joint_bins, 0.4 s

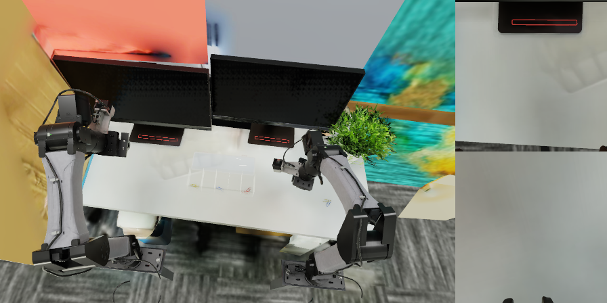R joints 9 91 70 -62 -5 -66, 298 -243 102, 10 11 -99, 97 -25 7, 21. L joints 13 76 99 -84 6 12, 274 359 305, 48 2 -88, 0 -100 -2, 91. Camera -107 -3 966, 51 2 -86, 8 -100 2

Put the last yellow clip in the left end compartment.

98 127 121 131 134 101 71 128 128 128 128 128 128 254
